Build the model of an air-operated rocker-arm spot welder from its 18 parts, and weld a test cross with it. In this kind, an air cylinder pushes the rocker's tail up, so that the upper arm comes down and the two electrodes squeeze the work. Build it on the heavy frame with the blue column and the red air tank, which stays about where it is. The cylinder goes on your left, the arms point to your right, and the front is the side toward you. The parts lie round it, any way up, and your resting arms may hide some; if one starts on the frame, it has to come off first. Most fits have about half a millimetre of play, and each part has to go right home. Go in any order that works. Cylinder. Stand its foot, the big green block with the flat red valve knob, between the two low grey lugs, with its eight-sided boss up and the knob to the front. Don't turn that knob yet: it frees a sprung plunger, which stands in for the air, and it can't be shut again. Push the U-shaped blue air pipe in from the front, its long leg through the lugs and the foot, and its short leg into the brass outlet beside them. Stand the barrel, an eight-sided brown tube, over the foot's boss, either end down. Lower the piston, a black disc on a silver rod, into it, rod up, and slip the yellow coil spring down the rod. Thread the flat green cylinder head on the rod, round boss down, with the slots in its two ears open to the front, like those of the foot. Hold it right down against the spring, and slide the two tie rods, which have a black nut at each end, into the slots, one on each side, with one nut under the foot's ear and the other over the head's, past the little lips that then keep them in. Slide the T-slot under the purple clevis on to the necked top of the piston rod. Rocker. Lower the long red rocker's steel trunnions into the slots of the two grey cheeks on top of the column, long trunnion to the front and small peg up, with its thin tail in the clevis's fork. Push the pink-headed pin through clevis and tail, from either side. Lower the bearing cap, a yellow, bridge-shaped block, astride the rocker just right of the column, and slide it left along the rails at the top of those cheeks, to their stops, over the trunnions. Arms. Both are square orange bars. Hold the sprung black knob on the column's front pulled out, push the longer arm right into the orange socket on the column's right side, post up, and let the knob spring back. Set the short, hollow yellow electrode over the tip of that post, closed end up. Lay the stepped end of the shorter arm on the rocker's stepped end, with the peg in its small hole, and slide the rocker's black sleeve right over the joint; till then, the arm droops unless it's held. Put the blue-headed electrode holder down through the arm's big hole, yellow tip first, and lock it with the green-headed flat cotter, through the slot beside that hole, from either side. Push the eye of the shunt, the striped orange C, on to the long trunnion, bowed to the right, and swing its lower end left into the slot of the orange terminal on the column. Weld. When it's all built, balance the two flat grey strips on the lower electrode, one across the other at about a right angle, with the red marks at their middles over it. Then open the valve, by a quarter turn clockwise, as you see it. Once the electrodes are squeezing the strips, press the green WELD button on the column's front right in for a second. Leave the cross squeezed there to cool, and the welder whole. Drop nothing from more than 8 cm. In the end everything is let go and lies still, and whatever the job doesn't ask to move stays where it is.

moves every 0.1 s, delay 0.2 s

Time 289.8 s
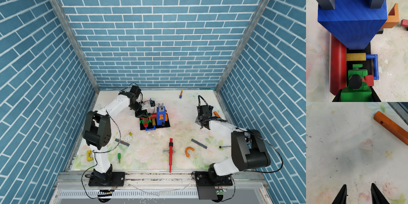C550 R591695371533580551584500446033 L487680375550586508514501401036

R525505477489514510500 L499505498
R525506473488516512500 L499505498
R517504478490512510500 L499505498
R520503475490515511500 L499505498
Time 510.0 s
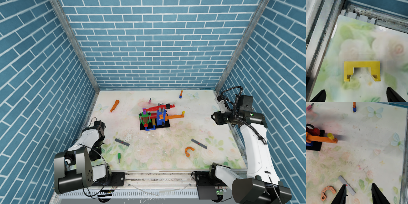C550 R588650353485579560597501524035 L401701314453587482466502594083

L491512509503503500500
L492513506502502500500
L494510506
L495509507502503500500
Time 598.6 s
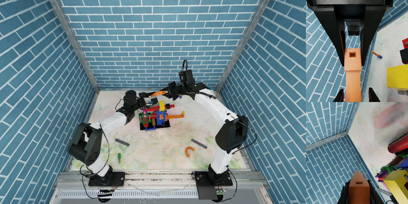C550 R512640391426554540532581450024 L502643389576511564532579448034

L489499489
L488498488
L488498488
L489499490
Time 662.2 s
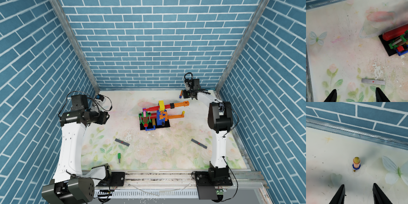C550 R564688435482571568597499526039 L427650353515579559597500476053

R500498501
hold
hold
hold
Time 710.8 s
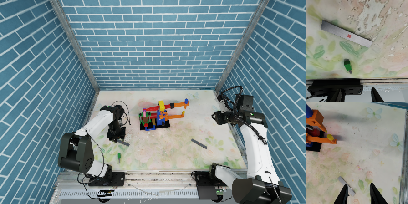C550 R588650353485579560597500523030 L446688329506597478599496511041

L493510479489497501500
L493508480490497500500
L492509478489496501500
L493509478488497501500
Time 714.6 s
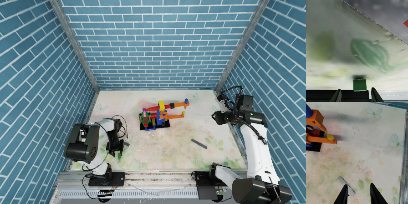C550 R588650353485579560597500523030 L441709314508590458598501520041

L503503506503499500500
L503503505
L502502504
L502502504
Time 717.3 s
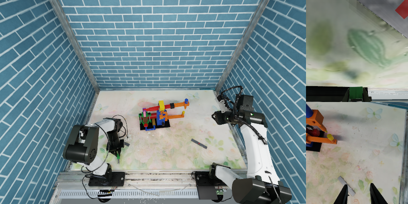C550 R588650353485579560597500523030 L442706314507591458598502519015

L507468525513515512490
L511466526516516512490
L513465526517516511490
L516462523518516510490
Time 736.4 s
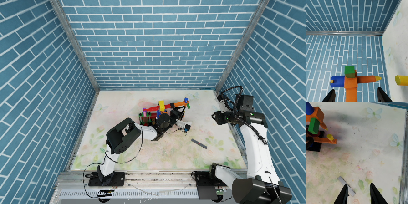C550 R588650353485579560597500523030 L548660372576495565507600500057

L496484493503500496500
L496485493503500497500
L496485493503500497500
L496485493503501497500
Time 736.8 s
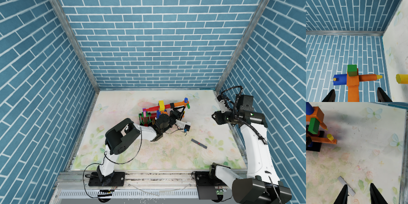C550 R588650353485579560597500523030 L548659371576494565507600500057

L497486495502501497500
L498489497502500498500
L499495499
hold
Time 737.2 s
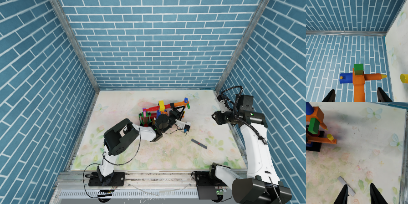C550 R588650353485579560597500523030 L547656370576492565510600502057

L500504500
L500503500
L500502500
L500502500
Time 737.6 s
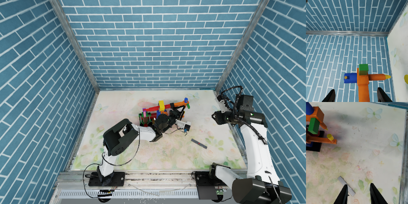C550 R588650353485579560597500523030 L547655370576490565511599503057

L500502500
L500502500
L500502500
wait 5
L498503505499496500486
L496504510499492500486
L494506514498489500492
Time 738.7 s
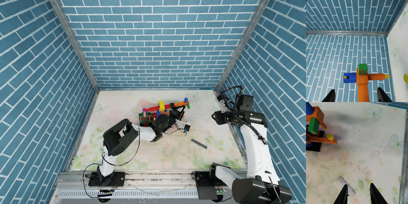C550 R588650353485579560597500523030 L547655370575491565510599503055

L493507517498487500500
L494508519498486500500
L495509521498486499500
L496510521497486499500
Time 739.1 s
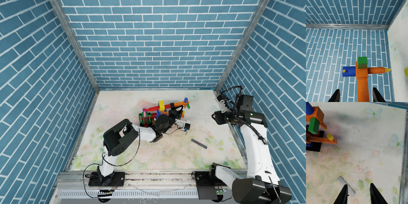C550 R588650353485579560597500523030 L544656372569491572510599503044

L496515522497486500500
L500516521497489501500
L504514520497493501500
L505513516498497501500
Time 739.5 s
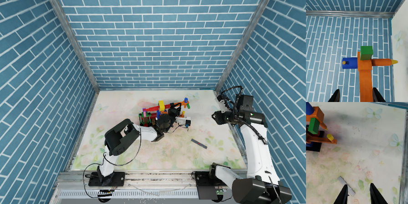C550 R588650353485579560597500523030 L542655377558491581511599504044

L506512514
L507512514
L508511513
L508512514
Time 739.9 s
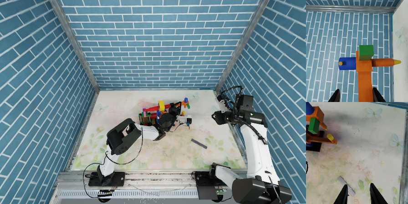C550 R588650353485579560597500523030 L543655379555491583511599503044

L507512515
L507512515
L506512514
L505512512
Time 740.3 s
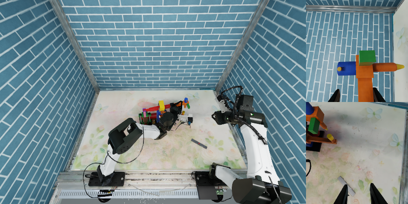C550 R588650353485579560597500523030 L544655381555491583511599504044

L504512510
L504512509
L504512509
L504512508
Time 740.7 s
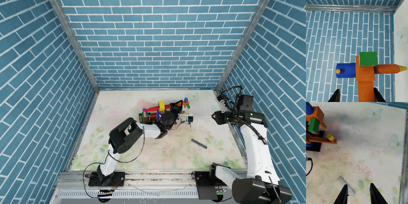C550 R588650353485579560597500523030 L545655382555491583511599503044

L503511507
L502508503
L502502501
L501498500
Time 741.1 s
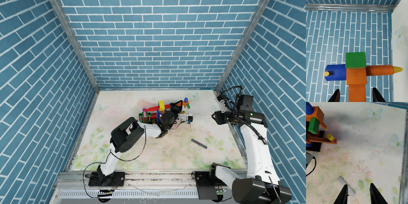C550 R588650353485579560597500523030 L545658384555493583509600502044

L500498500
L500499500
L500499500500499500460
L499499500500499500460
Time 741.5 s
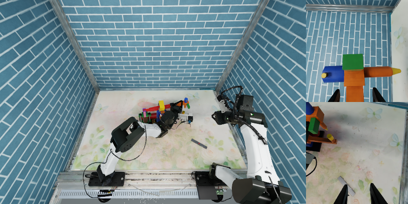C550 R588650353485579560597500523030 L546658384555493583510600502044

L500500500500499500477
L499500500500499500478
L499500500500499500478
hold
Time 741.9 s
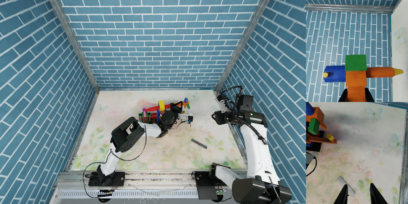C550 R588650353485579560597500523030 L546658384555493583510599502023

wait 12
L500500498500502501490
L500500497500504501490
L501500494500506501490
L501500492500508501490
L501501492500508501490
L501501493500507501490
L500501494499506501490
L500501495499506501490
L500501495499506501490
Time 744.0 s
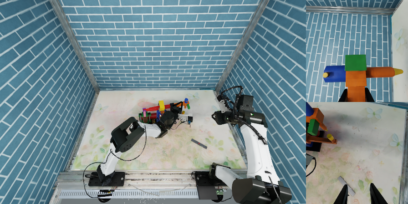C550 R588650353485579560597500523030 L546658384557492582511599503023

L500501495499506501490
L500501496499505501490
L501501497499503500490
L501501498
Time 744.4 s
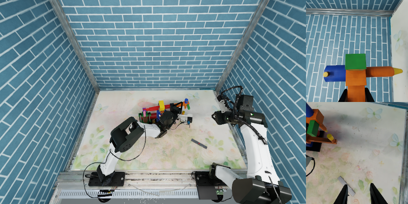C550 R588650353485579560597500523030 L546658383559492580510599502023

hold
hold
hold
L501500499499500500540
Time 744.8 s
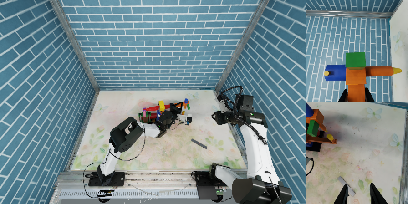C550 R588650353485579560597500523030 L546658383561492579510599502023

L501500499499500500540
L501499499500500500540
L500493500502499499518
L500490500502499498513
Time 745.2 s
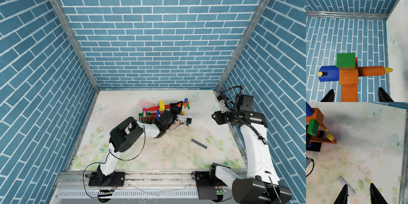C550 R588650353485579560597500523030 L546661382562496578508600499065

L499490501503499498505
L499490501503499498500
L499490501502499498500
L499491501502499498500
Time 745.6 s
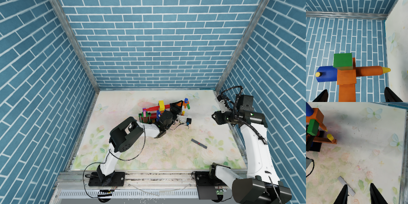C550 R588650353485579560597500523030 L546661382562496578508600499078

L498490500503499498500
L496489498503499498500
L496489496
L495492494
L491493489
L488494484
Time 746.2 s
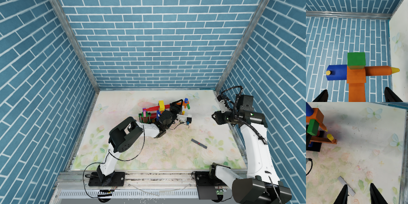C550 R588650353485579560597500523030 L545657382561492579511599501078

L487492481
L488489479
L492495486
L497504492
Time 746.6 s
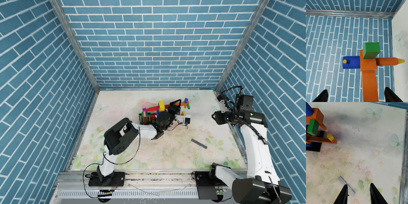C550 R588650353485579560597500523030 L541653378561491579512599502078

L500511497498500503500
L501515498498500504500
L501515498498500504500
L502515498498501504500
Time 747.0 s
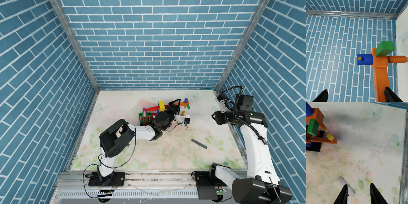C550 R588650353485579560597500523030 L540649376561489579514599504078

L502513498498501504500
L502511499498500503500
L502509499498500502500
L501508500
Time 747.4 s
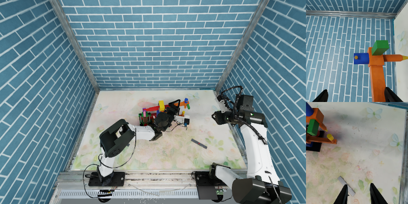C550 R588650353485579560597500523030 L539650376561490579512599503078

L501507501
L500505501
L500504502
L500504501
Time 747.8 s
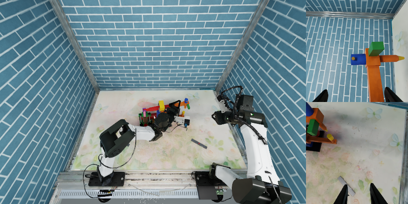C550 R588650353485579560597500523030 L540651375561492579511599502078

L500503501
L500503501
L500503501
L500503501
L500503501
L500502501
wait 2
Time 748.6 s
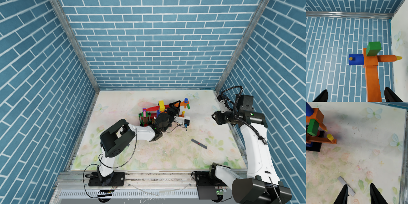C550 R588650353485579560597500523030 L540652375561492579510599502078

hold
hold
R500508500497496496512 L500501501498500501500
R500517499495493491512 L499504502496499501500
R498532496490488488507 L499501502495499501500
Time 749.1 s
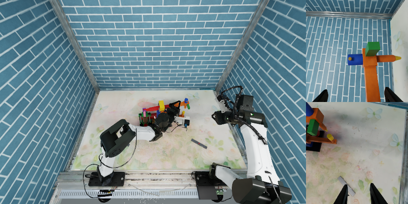C550 R588650353485579560597500524033 L540652375561493579510599501078

R495544494486485486500 L499496502495498501500
R496535495488488489500 L499492502497499500500
R496535493488487489500 L498484501498499498500
R496535491488486489500 L498476501499499497500
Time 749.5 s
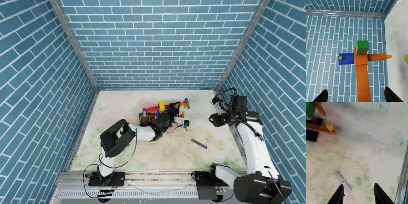C550 R587658353486585552594494534042 L540657376560499580507600496078

R493543486485483488500 L498470501499498496500
R492546484483482487500 L497464501500498495500
R493544482483481487500 L496459501500498494500
R495542480484480487500 L496458500500498494500
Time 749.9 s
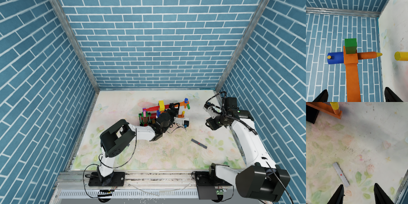C550 R584670350488592537586491551042 L539659376559505580504599490078

R497540478484480487500 L496460500500498494500
R497538476484480487500 L496462500500498495500
R497536479486480488500 L495463500499498495500
R498535480487480488500 L494463499499498495500
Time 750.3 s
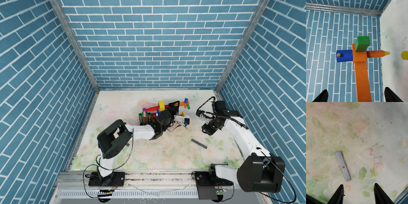C550 R581680346492597523574491566042 L539656376558506581506599488078

R498537477487483491500 L494461499499498495500
R497539474485486493500 L493461499499498495500
R499531477488491495500 L494464499500498495500
R500519484491495496500 L493464498500498496500
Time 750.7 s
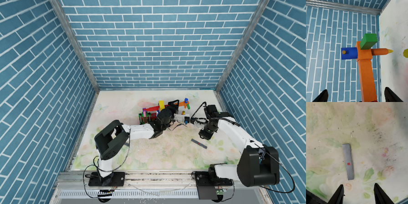C550 R579690341497599510560494580042 L538653377556510582507598484078

R502508490495497497500 L492464498499498496500
R502505491496498498500 L489462498497497496500
R502505490495498498500 L485459498495496495500
R503505489495499498500 L480457498493496495500
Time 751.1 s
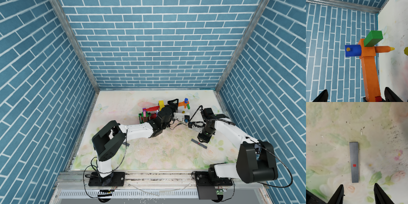C550 R578695338499600505556496583042 L536651377555513583506598480078

R503505489495499498500 L477458498490497495500
R502505489495499498500 L468463504488496494500
R502504491495499498500 L459468511487495494500
R501502493496499499500 L464475510489496494500
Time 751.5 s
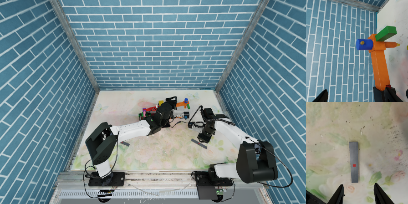C550 R578696338499600505555496583042 L532645376552519583509596472078

R501501495 L464480510489496494500
R500500497 L465481508489497493500
L459482512489495494500
L449484515489492496500
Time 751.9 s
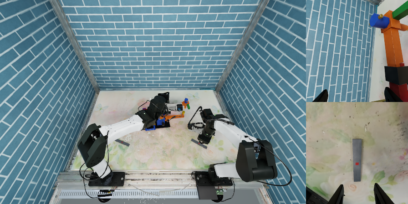C550 R578696336500600501555499584042 L522642380549528583516590460078

L451484511488492495500
L460483504489495493500
L460482500489495492500
L457482498489494491500
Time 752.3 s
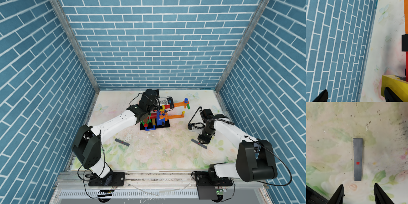C550 R578696336500600501555499584042 L507643387540537583523584451078

L459480497489494491500
L458478494490493490500
L459478492489493489500
L460481490490493490500
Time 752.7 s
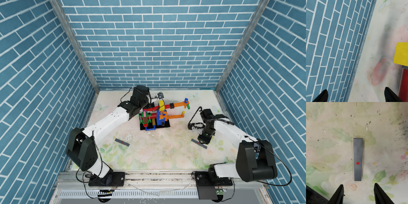C550 R578696336500600501555499584042 L492644389534547581533575443078

L460481488489493489500
L460482485489492489500
L464482484490493490500
L464482481490492489500
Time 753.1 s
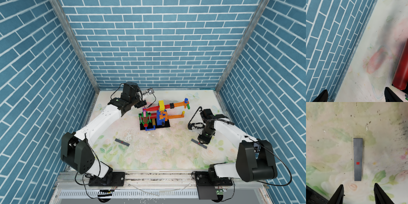C550 R578696336500600501555499584042 L478643389529554579545564438078

L464482478490492488500
L469483479492493489500
L469483476491492488500
L469483474491491488500
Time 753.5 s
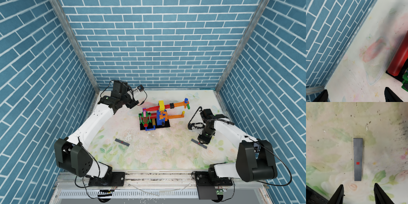C550 R578696336500600501555499584042 L465643386525562575558552438078

L475483476492493489500
L474484473492492489500
L473486470492491488500
L478488473494493490500
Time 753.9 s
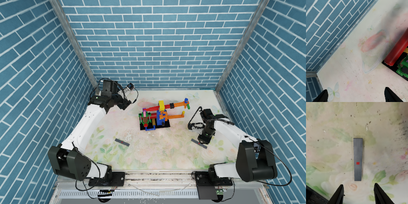C550 R578696336500600501555499584042 L454642382522567571570539441078

L478491470493491490500
L478497467492491489500
L481499470493492490500
L480505466491491490500
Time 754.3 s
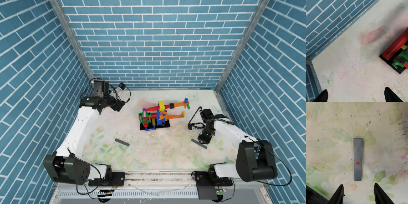C550 R578696336500600501555499584042 L445641376520570568580528447078

L482510463490490489500
L485510467491492490500
L487510466491491490500
L492508468492493490500
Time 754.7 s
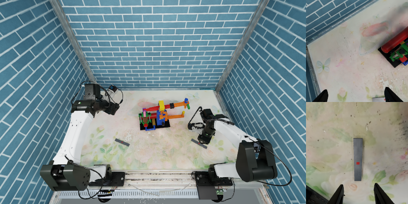C550 R578696336500600501555499584042 L437644368517574565589517457078

L492508469493493491500
L495505473494495492500
L497503477496496494500
L497503481497497495500
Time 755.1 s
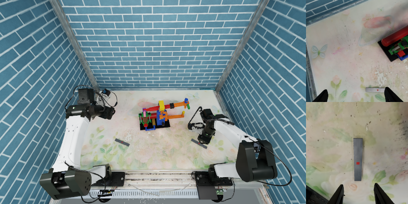C550 R578696336500600501555499584042 L431647361516577561594507467078

L497503482498497497500
L498501483498498497500
L499500485499499498500
L498500485499498498500
